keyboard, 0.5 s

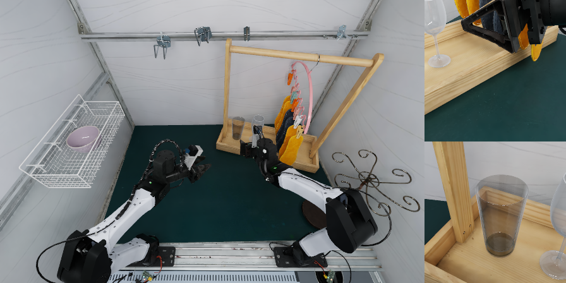R 171 639 562, -16 29 94, 99 -1 17, 85. L -34 616 423, 83 24 51, 53 -2 -85, 45. Camera 866, -1 75 66, 100 1 0

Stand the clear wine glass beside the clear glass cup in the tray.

esc
